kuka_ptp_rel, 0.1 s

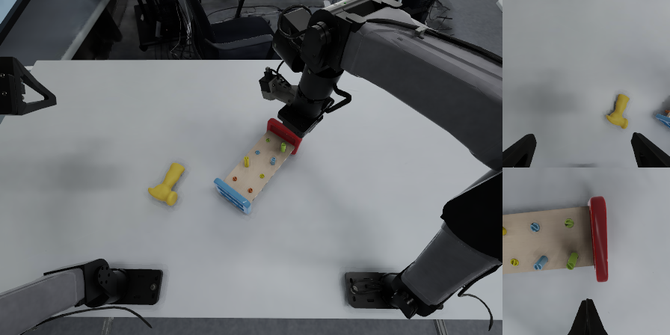R joints 32 114 106 -78 1 -15, 336 -99 146, 6 3 -100, 73 -68 2, 0. L joints 13 76 99 -84 6 10, 273 357 318, 48 0 -88, 2 -100 1, 92. Camera 60 2 563, 40 1 -92, 1 -100 -1

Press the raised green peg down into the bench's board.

R: PTP_REL {A1 0.29, A2 0.91, A3 0.68, A4 0.10, A5 -0.16, A6 -0.25}
